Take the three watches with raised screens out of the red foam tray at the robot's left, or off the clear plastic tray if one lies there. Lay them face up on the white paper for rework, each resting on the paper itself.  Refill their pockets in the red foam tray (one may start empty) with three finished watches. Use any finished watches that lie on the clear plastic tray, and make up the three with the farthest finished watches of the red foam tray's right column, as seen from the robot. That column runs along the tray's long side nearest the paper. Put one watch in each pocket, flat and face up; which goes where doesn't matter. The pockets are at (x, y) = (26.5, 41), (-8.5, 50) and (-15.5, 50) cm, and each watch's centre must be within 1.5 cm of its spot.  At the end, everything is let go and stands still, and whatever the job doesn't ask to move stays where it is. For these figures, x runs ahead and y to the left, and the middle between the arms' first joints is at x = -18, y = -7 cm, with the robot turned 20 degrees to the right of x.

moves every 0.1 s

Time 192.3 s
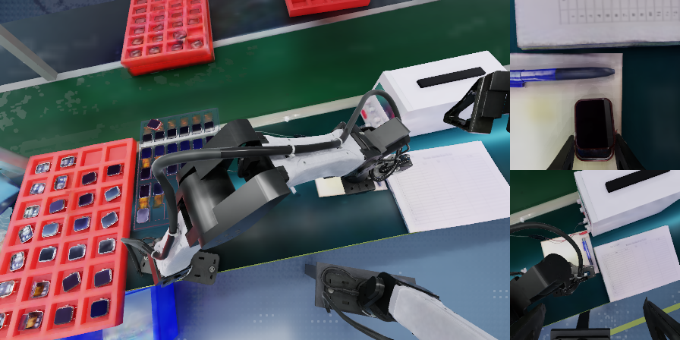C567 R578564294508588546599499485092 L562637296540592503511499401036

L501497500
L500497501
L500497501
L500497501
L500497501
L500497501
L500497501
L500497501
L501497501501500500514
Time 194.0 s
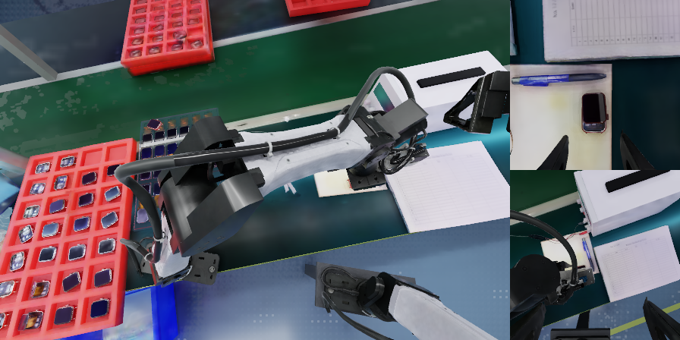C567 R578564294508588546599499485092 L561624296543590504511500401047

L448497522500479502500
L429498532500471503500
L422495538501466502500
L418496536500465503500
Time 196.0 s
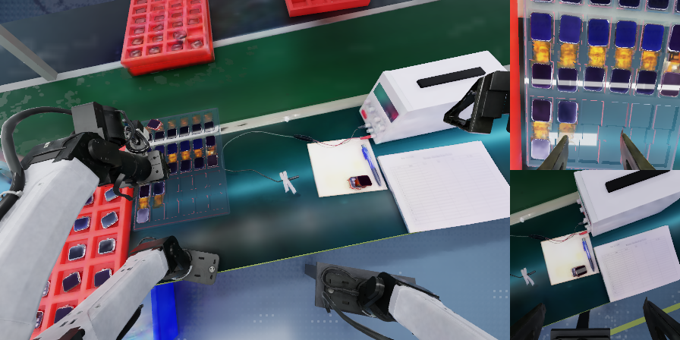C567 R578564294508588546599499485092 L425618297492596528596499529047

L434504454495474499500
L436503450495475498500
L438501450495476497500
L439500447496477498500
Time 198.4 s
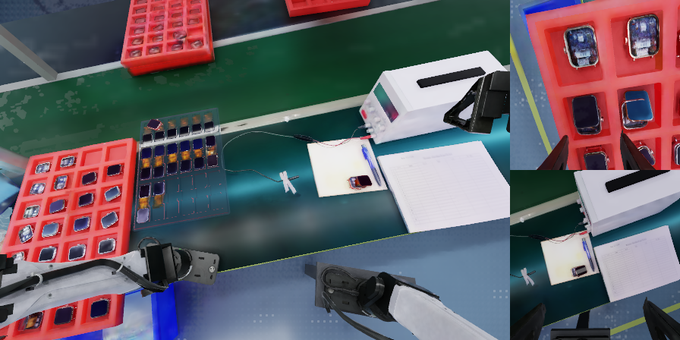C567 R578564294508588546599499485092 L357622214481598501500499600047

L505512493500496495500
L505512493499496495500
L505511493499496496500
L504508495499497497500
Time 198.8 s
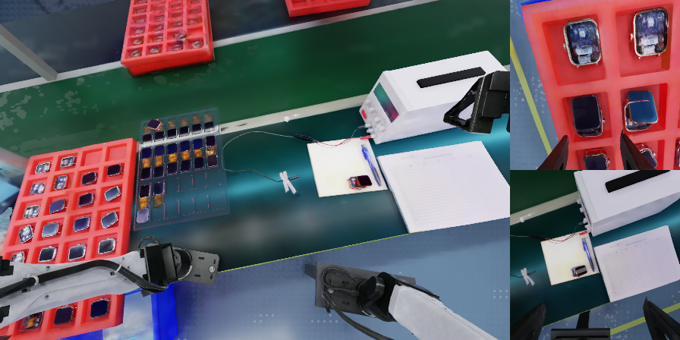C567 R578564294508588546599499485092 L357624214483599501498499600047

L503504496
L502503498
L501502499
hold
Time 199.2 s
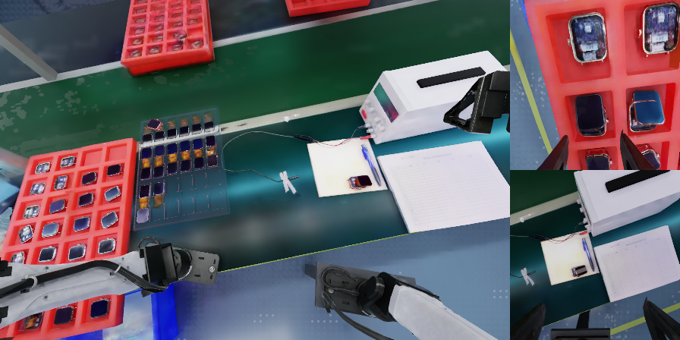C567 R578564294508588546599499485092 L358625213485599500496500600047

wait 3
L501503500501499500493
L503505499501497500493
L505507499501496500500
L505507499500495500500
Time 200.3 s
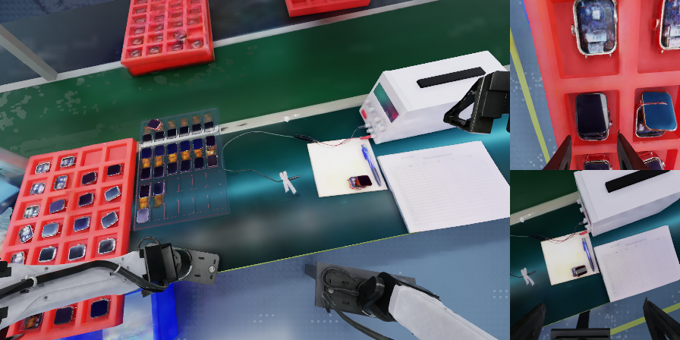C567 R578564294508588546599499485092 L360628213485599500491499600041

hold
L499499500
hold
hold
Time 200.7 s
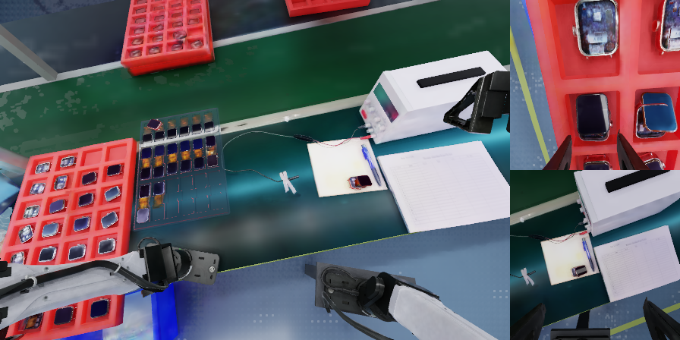C567 R578564294508588546599499485092 L359628212485599499490499600041

L501503501
L502506501
L502508501
L501509501
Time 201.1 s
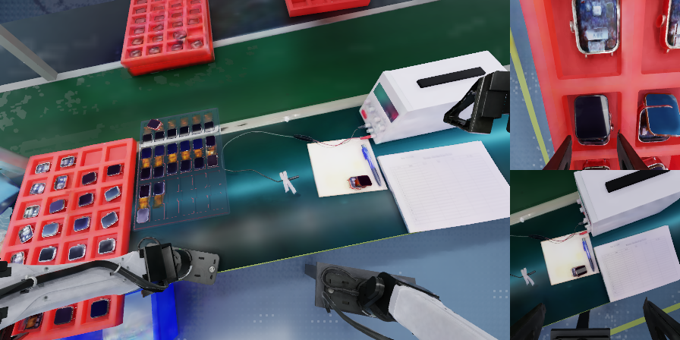C567 R578564294508588546599499485092 L360630213484599499490499600041

L500509500
L501510501
L500509501
L500509501
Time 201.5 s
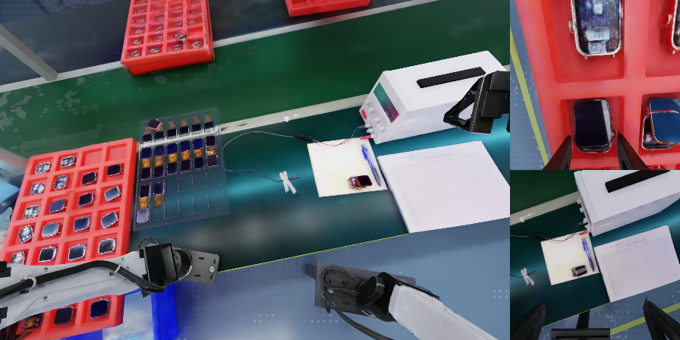C567 R578564294508588546599499485092 L360632212483599499490500600041

L500507500
L501506501
L501505501
L501504501
L501504501
L501504501
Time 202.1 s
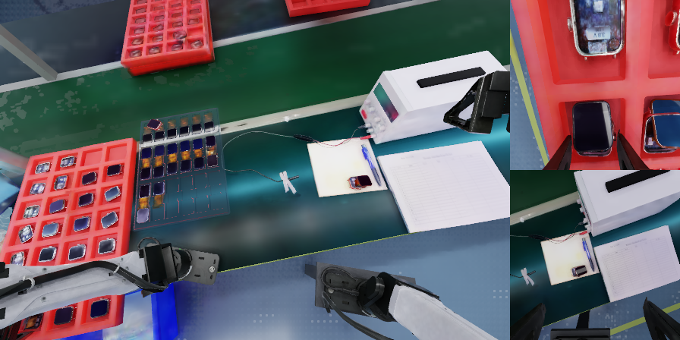C567 R578564294508588546599499485092 L360633213484599499490500600041

L500503501
hold
hold
hold
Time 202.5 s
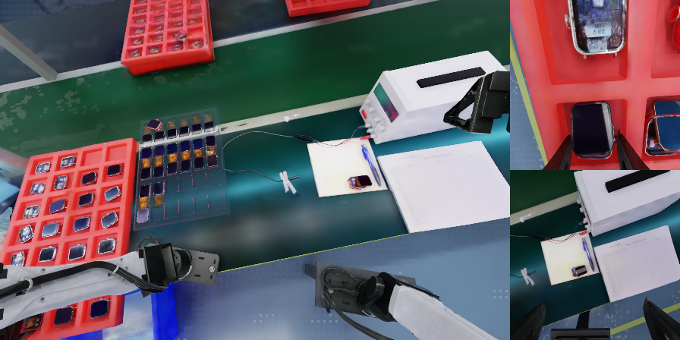C567 R578564294508588546599499485092 L360634213485599499490499600040

hold
L499500500500500500487
L500499499500500500487
L500499499500500500491
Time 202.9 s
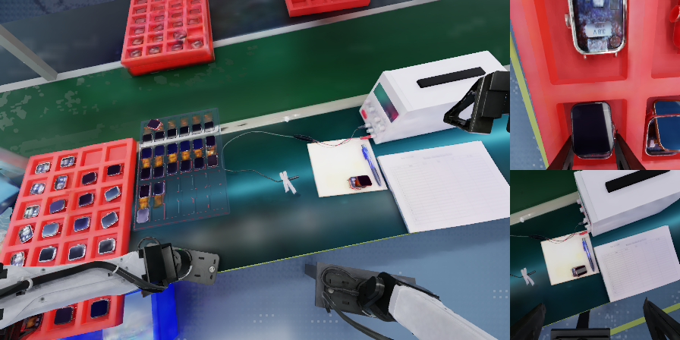C567 R578564294508588546599499485092 L360634213485599499490499600036

L499499500500501500492
L499499500500501500492
L496485499499501502490
L494471498499500504490
L492461497498500505490
L491454496498500506490
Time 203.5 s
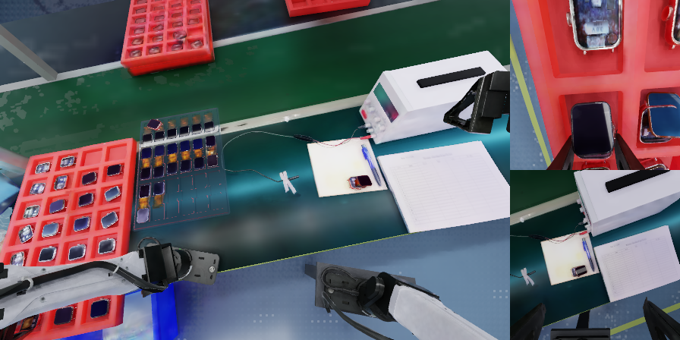C567 R578564294508588546599499485092 L361630213488599500490498600036

L494452502497503507490
L496453508497505508490
L506468528498513507490
L514482548498522506490
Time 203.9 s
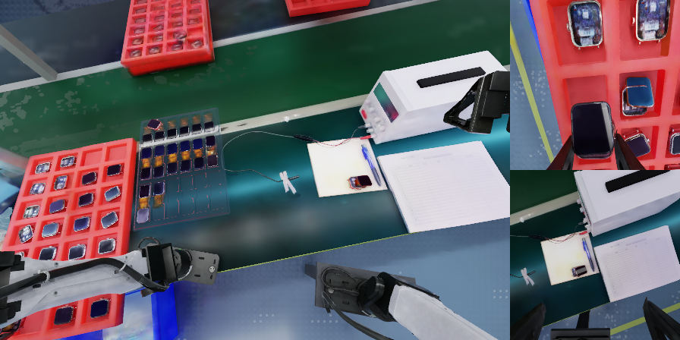C567 R578564294508588546599499485092 L362621217485599499496500600036

L529492566499530503490
L538496573500533501490
L540494573501534502490
L541494573501535502490
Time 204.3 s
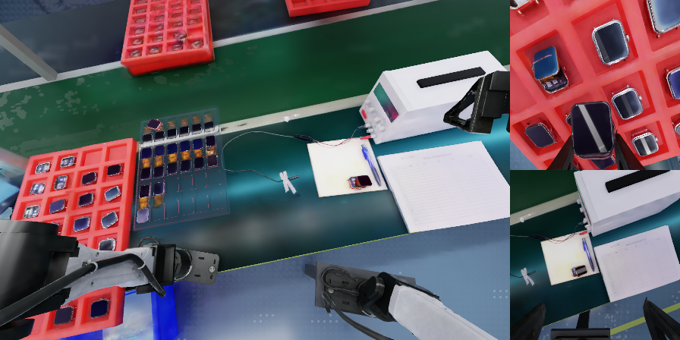C567 R578564294508588546599499485092 L374620241487599504531501595036

L543495571502535502490
L546496569502534502490
L550497566502533501490
L553497563503532501490
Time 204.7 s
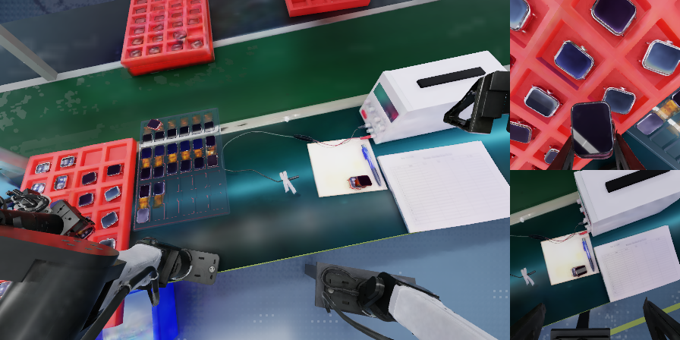C567 R578564294508588546599499485092 L389620265489599509568501574036

L556498559503530500490
L559498555502529500490
L560497555502528500490
L559497555503527501490
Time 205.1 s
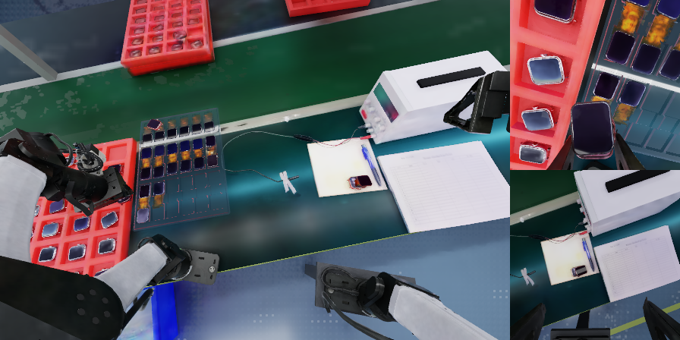C567 R578564294508588546599499485092 L409620287494599514591500541036

L563497549503527501490
L566496545503526501490
L570495539502526500490
L572493537503526500490
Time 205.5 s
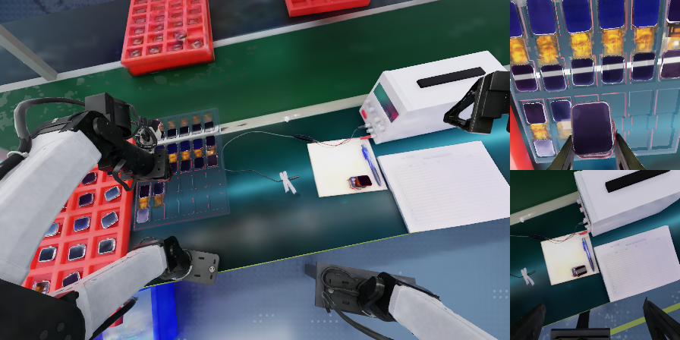C567 R578564294508588546599499485092 L433621300501599514600499504036

L574491533504527500490
L577492528504527500490
L578492522504527500490
L580492518504528500490
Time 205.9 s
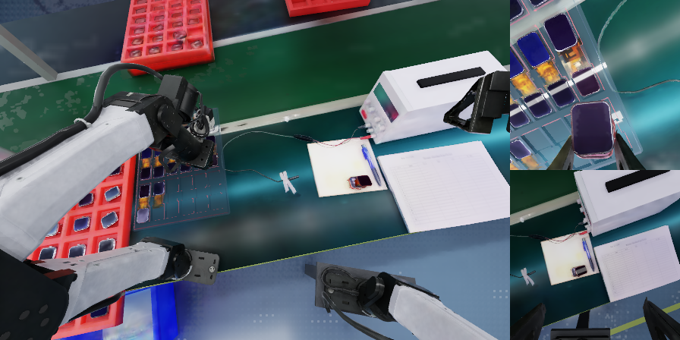C567 R578564294508588546599499485092 L460621308506599513595499468036

L581492512504528499490
L583492508504529499490
L583494502503529498490
L584497499503530498490
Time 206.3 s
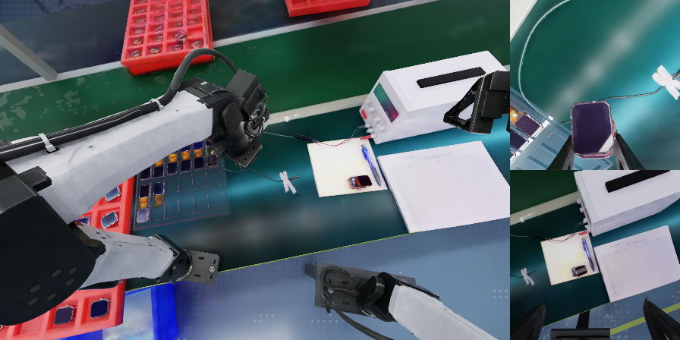C567 R578564294508588546599499485092 L488621309510599511579499438036

L584501494503532498490
L585505490503533498490
L582504484502534498490
L580502480501535499490
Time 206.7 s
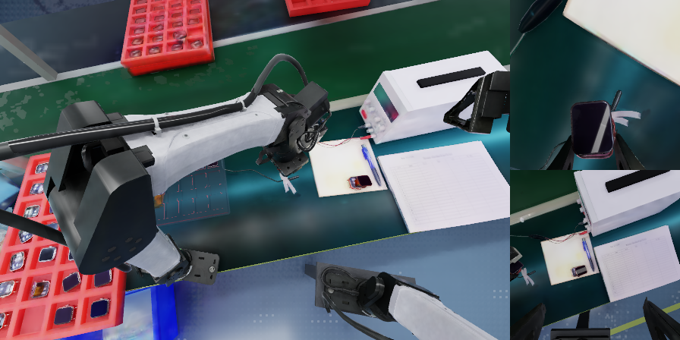C567 R578564294508588546599499485092 L515625305512599508552501415036

L577497478501534498490
L576495476500534497490
L563493478500529497490
L553493480499524496490
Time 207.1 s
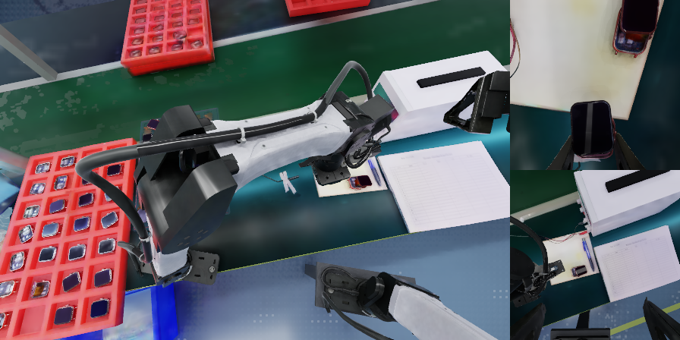C567 R578564294508588546599499485092 L538626299513599504522501403036

L534494486499516497490
L522495490499511497490
L511507493499507498490
L507518494498505498490
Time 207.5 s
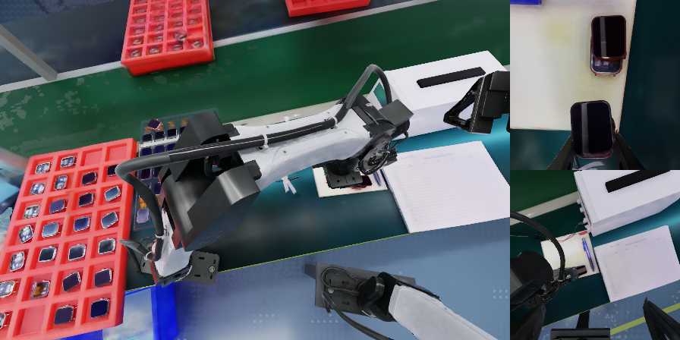C567 R578564294508588546599499485092 L544627297515599504513502401036

L504522493498504498490
L499525490497503501490
L499520491497503501490
L501515492497503500490
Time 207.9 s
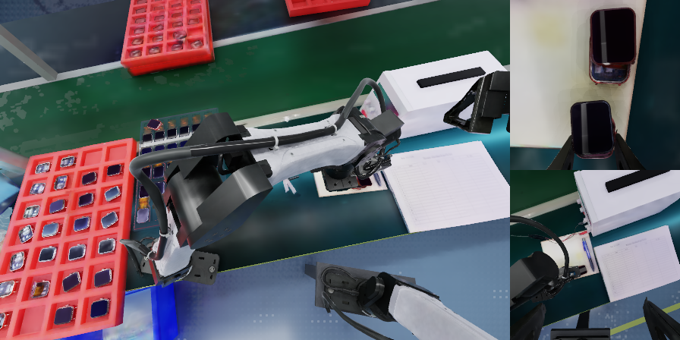C567 R578564294508588546599499485092 L544634297515599504513502401036

L501511492497503499490
L501509492498503499490
L501506492497503499490
L501504492497503500490
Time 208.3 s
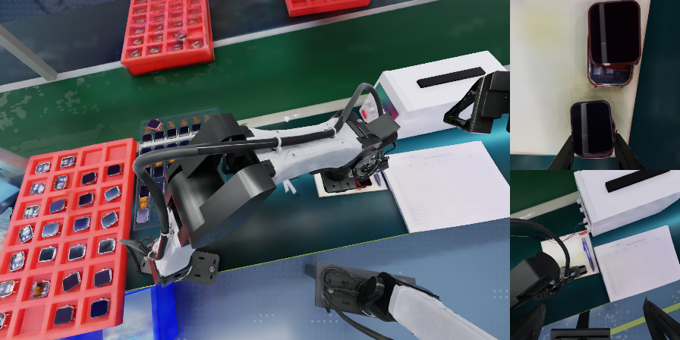C567 R578564294508588546599499485092 L544636297515599504512502401036

L502502492498502499490
L502502493498502499490
L502502493498502499490
L502501493498502499490
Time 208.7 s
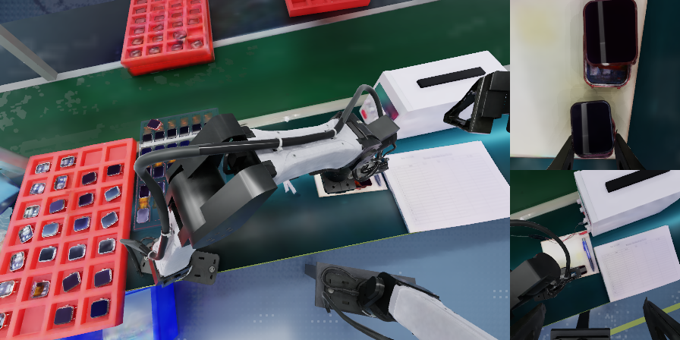C567 R578564294508588546599499485092 L544636296515599503512501401036

L502500495
L501500497
hold
hold
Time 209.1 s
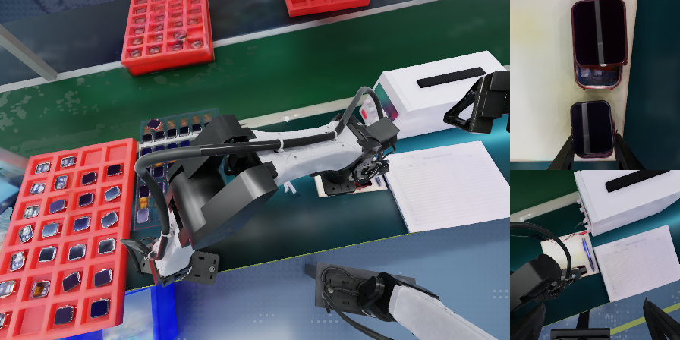C567 R578564294508588546599499485092 L544637295515599501510499401036

hold
hold
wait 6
L500499500500500500515
L500499500500500500515
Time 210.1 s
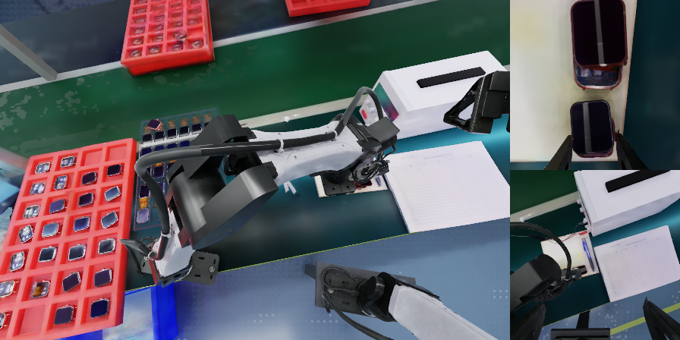C567 R578564294508588546599499485092 L544637295515599501510499401044

L502483502501500498510
L505467503502500497500
L505457503502500496500
L509448505503500494500
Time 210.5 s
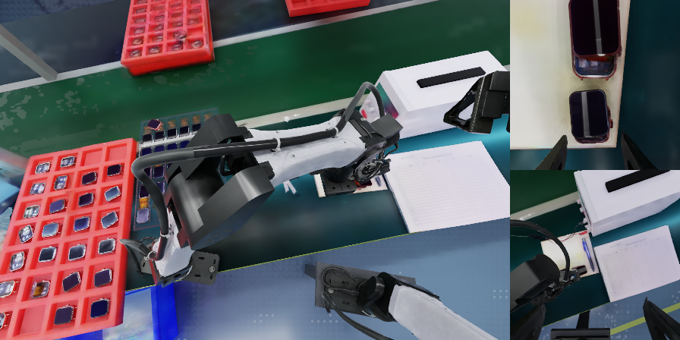C567 R578564294508588546599499485092 L543633294513599500510498401049

L501457506503497495500
L492470506502494496500
L471481516502482496500
L452488524502471497500
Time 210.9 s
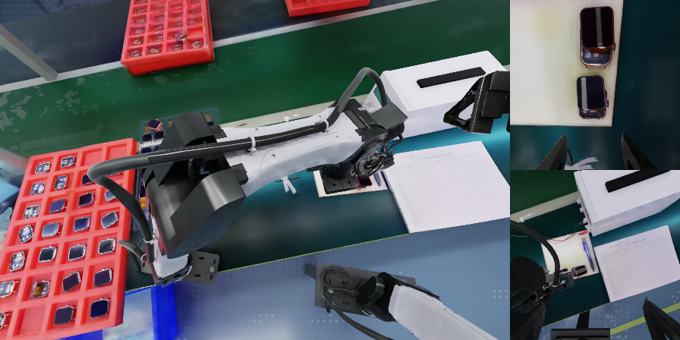C567 R578564294508588546599499485092 L539626295516599502517499401049

L434490535502459497500
L424490540502453497500
L419487539502450498500
L418483539502449499500
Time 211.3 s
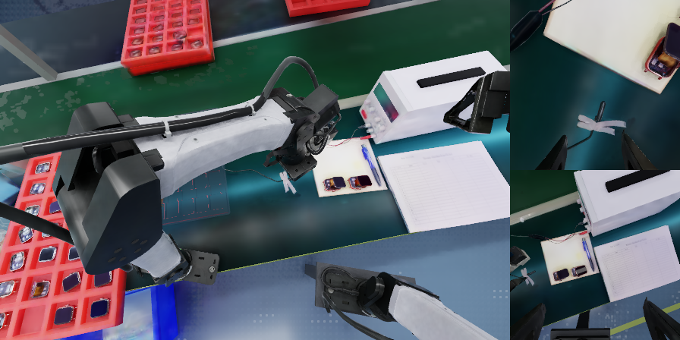C567 R578564294508588546599499485092 L515624305516598508558497419049

L417481537503449500500
L415481535503449501500
L415486535503449501500
L417491537504450500500
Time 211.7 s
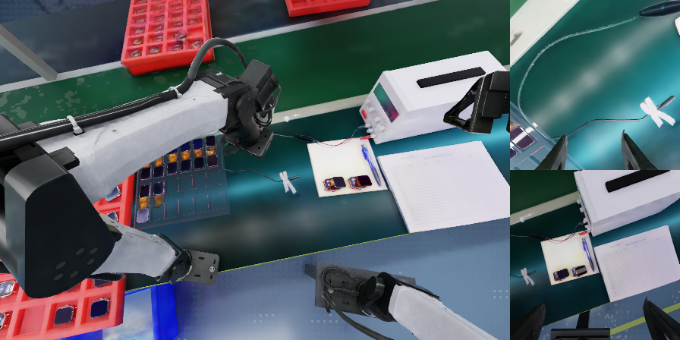C567 R578564294508588546599499485092 L488620317511598517591497459049

L418496540504450501500
L418497542503450501500
L416498537502450502500
L415498535501450503500
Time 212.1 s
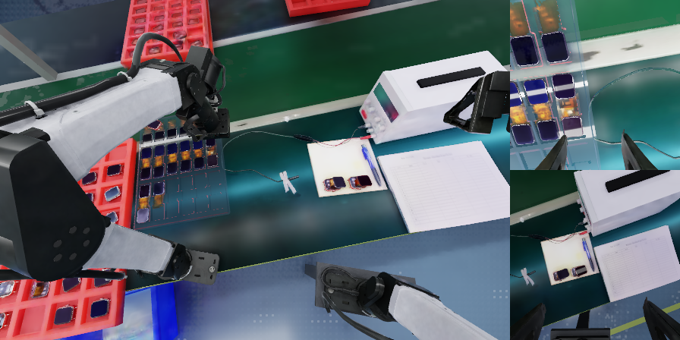C567 R578564294508588546599499485092 L462620328501598521600497509049

L415498535501451503500
L415497536501451504500
L414497536501450504500
L414497536502450504500
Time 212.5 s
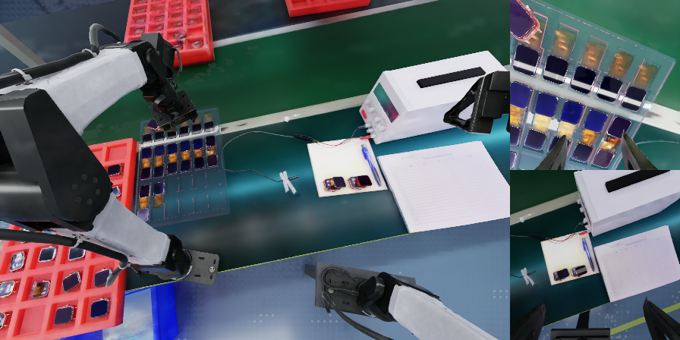C567 R578564294508588546599499485092 L435620339490598517583498556049

L415498534502451504500
L417499531501452505500
L430505525501459505500
L441511520501465505500
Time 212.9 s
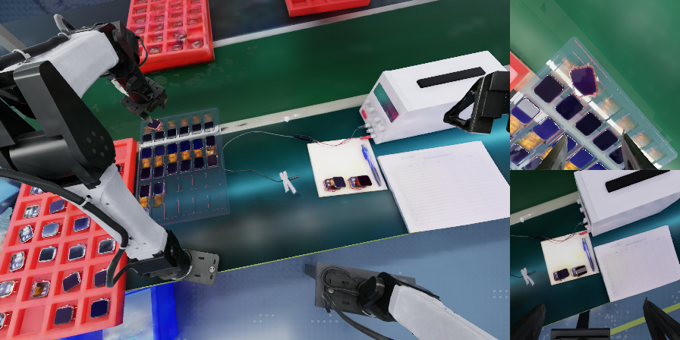C567 R578564294508588546599499485092 L412621350482598512550499586049

L460516511500476504500
L473520505500483504500
L482517501499489504500
L486514500499493504500
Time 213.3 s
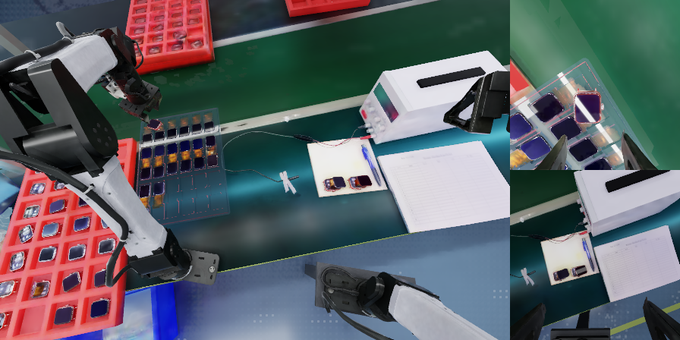C567 R578564294508588546599499485092 L407626352480597510538498593049

L487513496498494503500
L488513494497495503500
L489512493496495503500
L488510494497496503500
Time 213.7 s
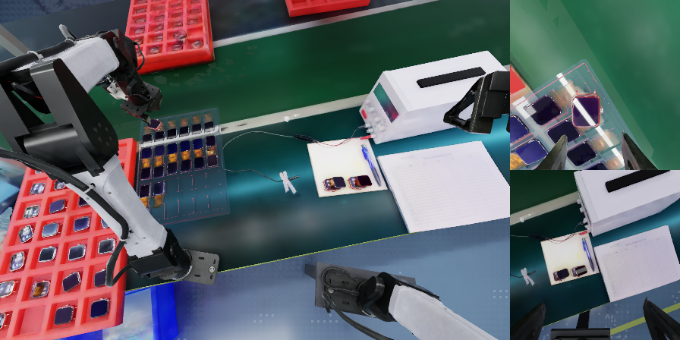C567 R578564294508588546599499485092 L407627353480597510537498593049

L488509494497496503500
L488509494497496503500
L489508494497496503500
L490507494497496503500
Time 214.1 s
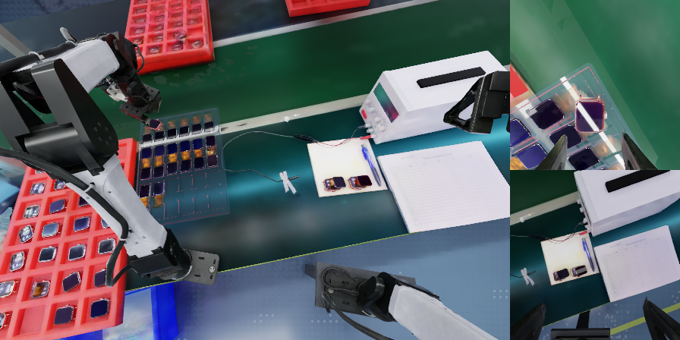C567 R578564294508588546599499485092 L405629352478597509535499594049

L494505496498498502500
L497502498
hold
hold
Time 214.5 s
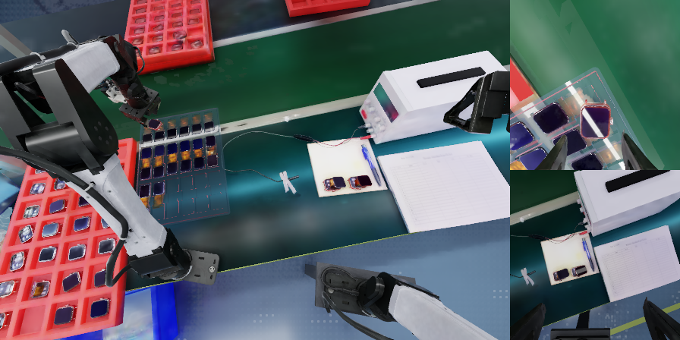C567 R578564294508588546599499485092 L404630351477597507534501594049

hold
hold
L500505501
L500509501500502500500
L500513500
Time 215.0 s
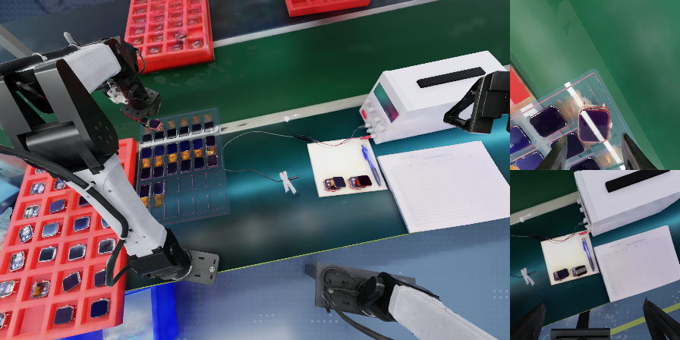C567 R578564294508588546599499485092 L404631352476597508534501594049

L501514499499504499500
L501511499499504499500
L501508499499503499500
L502506500
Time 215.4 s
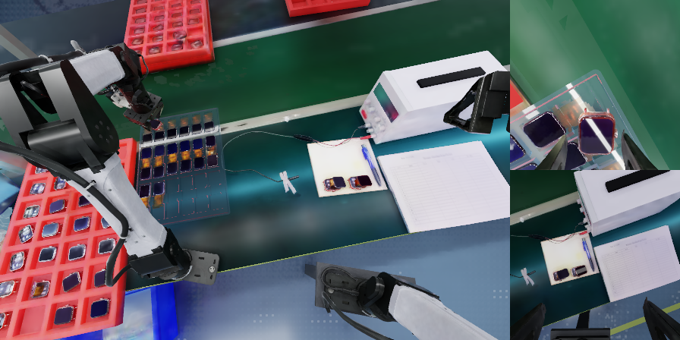C567 R578564294508588546599499485092 L404635351477597507535501594049

L502505501
L502505501
L502504501
L502503501
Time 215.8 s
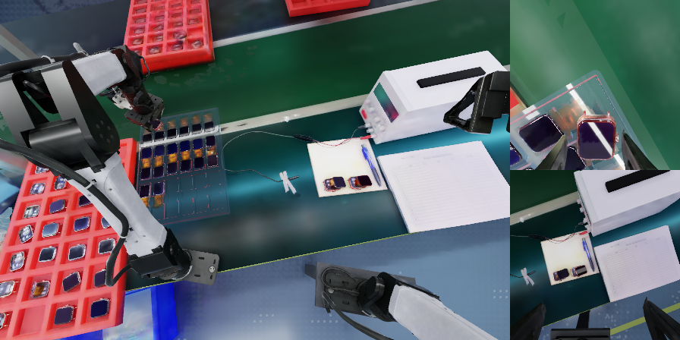C567 R578564294508588546599499485092 L403636351477597507535502594049

L502501501
L502501501
hold
L502501501
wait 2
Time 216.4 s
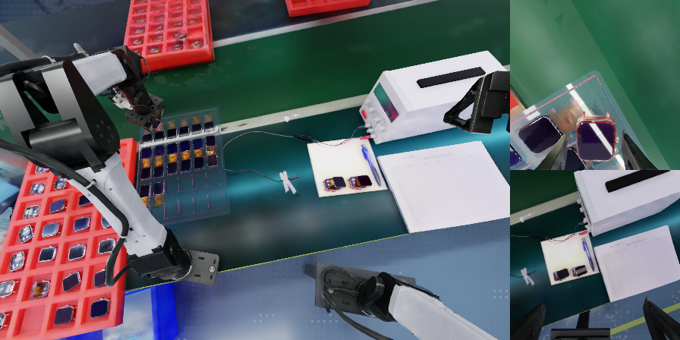C567 R578564294508588546599499485092 L403636351477597507536502593049

hold
hold
L501500500500501499478
L501500500500501500478
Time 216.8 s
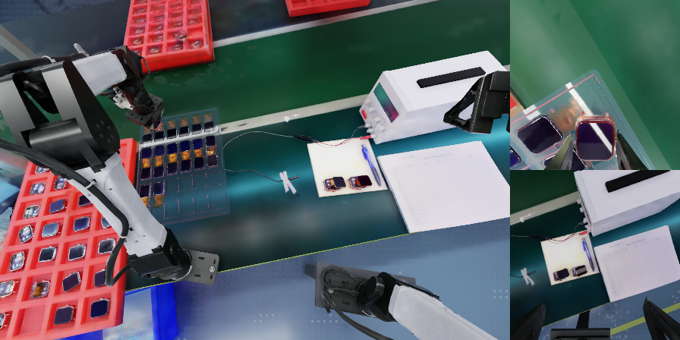C567 R578564294508588546599499485092 L404637351477597507537502593037

L501500500500500500489
L501500500500500500492
L500500500500500500492
L500500500500500500492
L500484503502500501490
L499469505504500501490
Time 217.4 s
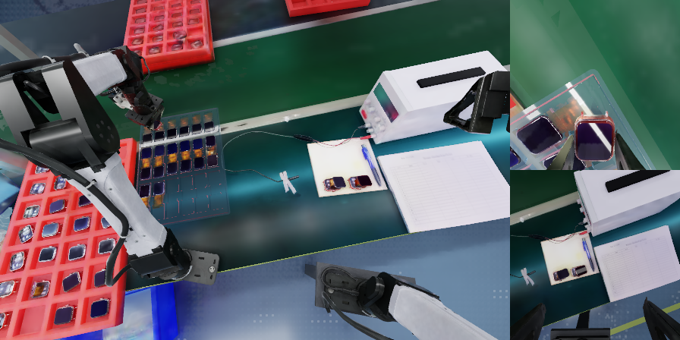C567 R578564294508588546599499485092 L404636351477597507537502593036

L499458505505500501490
L498448509506500502490
L493439509508498502490
L489432507510497503490
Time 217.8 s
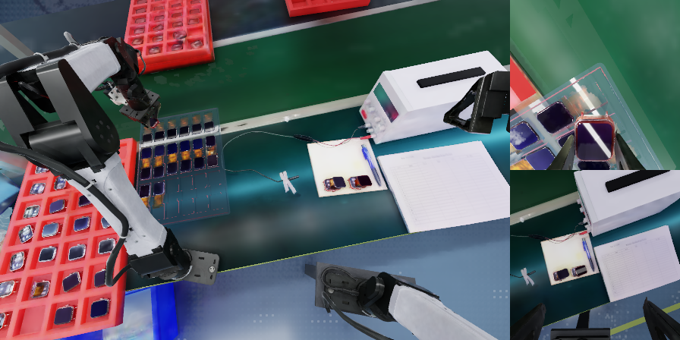C567 R578564294508588546599499485092 L404630349479598503537505593036

L474447494510492503490
L460463483509486503490
L448475470506481503490
L444482462504479502490
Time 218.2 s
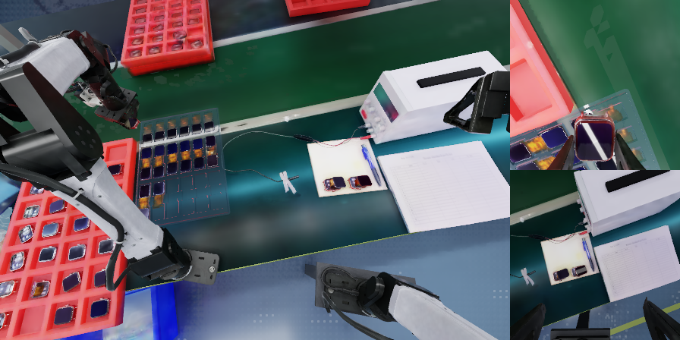C567 R578564294508588546599499485092 L391624342478597502523503597036

L444482461504478502490
L444479460504478503490
L445480463504479503490
L446483466503480503490
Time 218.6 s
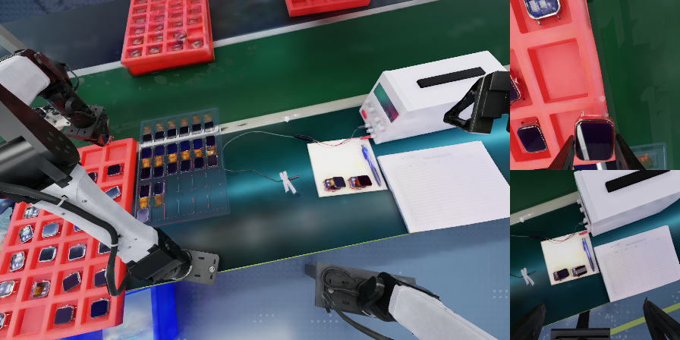C567 R578564294508588546599499485092 L372624328479598497500503600036

L454483473503483504490
L461484481503486504490
L476501489502490503490
L485516494501493502490
